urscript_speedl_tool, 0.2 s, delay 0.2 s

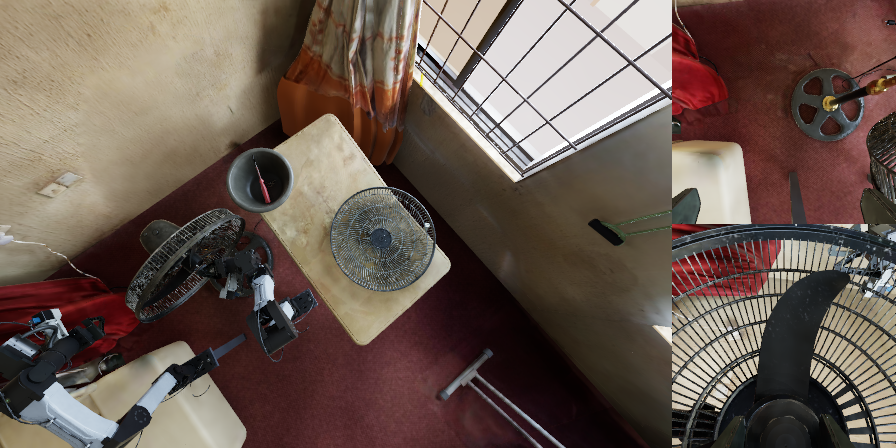R -455 982 26, -97 -1 -24, 4 -99 -14, 43. L -751 883 -143, -25 88 40, 85 1 52, 92. Camera 1201, 1 98 20, 100 -1 0

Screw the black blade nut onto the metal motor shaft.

speedl(in_tool([-0.005, 0.001, 0.004, 0.00, 0.00, 0.00]), a=5) # right
rq_move(148) # right
speedl(in_tool([0.000, 0.000, 0.000, 0.00, 0.00, 0.00]), a=5) # left
rq_move(0) # left
